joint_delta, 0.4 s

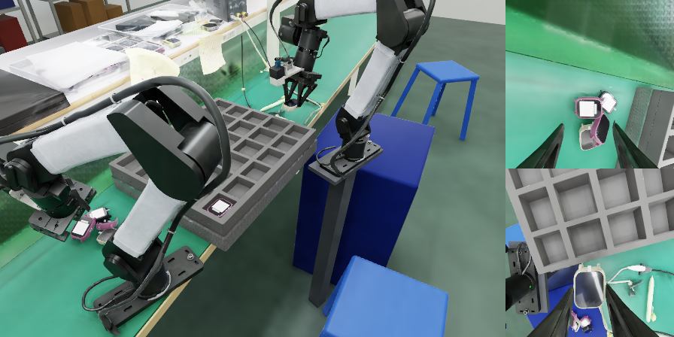R joints -2 74 58 -76 -18 -92, 190 -265 127, -2 32 -95, 100 -1 -3, 41. L joints 32 57 31 -45 20 -4, 201 368 68, 45 -12 -88, 46 -82 34, 64. Camera -402 403 581, 59 -51 -62, -65 -76 0

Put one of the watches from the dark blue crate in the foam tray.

R682532497558479529494 L499501501501511500499
